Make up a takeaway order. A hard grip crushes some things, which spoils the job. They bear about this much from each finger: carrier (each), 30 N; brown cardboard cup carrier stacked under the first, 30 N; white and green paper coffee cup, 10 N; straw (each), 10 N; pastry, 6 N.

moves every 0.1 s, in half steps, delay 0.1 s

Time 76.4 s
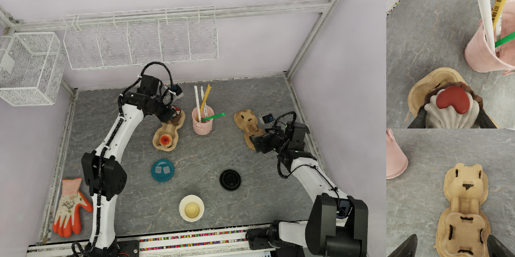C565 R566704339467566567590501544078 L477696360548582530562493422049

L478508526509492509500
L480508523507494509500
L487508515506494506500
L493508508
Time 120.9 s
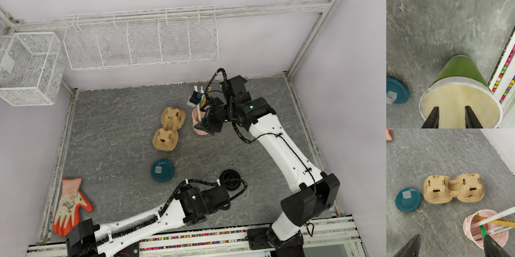C565 R502665336433570525532497595070 L497698264498599511525511404028

L436448545494512500500
L432462551492514497500
L436476551492518495500
L458484531494518496500
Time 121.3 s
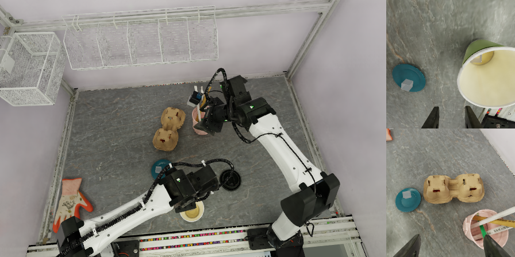C565 R502665336433570525532497595070 L487692274496599510525510404028

L460502527494520496500
L460514529492522495500
L455524541492522495500
L467514540497518492500
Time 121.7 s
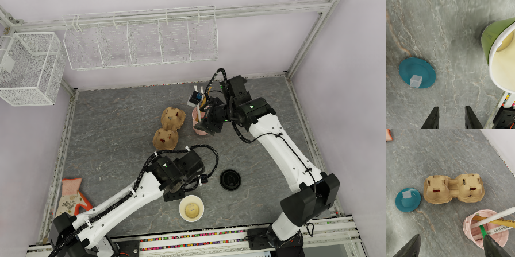C565 R502665336433570525532497595070 L478694280495600506519506402028

L473520540499520492511
L475528540497522492511
L468538548497522492507
L473534542496516494500
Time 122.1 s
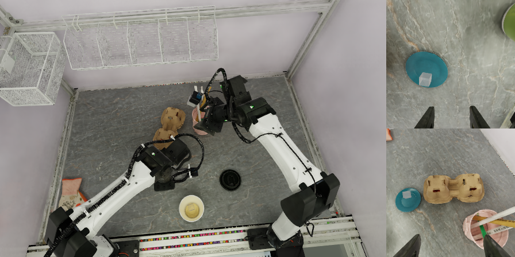C565 R502665336433570525532497595070 L471698288496600504513505401039

L477538540496518496500
L481538539494518496500
L479536539494516494500
L479532535494512496500
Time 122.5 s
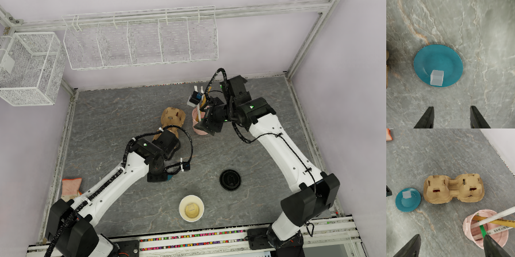C565 R502665336433570525532497595070 L464702295496600503507503400039

L490524521496512494500
L499522514496512494500
L501522512496510494500
L499526510496508494500
